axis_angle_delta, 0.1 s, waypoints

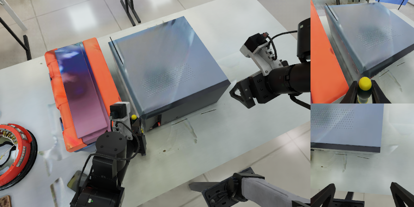R 254 -310 291, 45 5 -89, 9 -100 -1, 90. L 310 3 211, 70 -53 -49, -50 -84 20, 23. Camera 135 15 713, 37 -16 -91, -40 -92 0

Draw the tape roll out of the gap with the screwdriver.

right position: 0.0 0.0 0.0; rotation: -0.71 -0.24 0.66 0.5; gripper: 9.0
left position: 0.1 0.7 -0.7; rotation: 0.67 0.19 0.71 3.1; gripper: 0.0
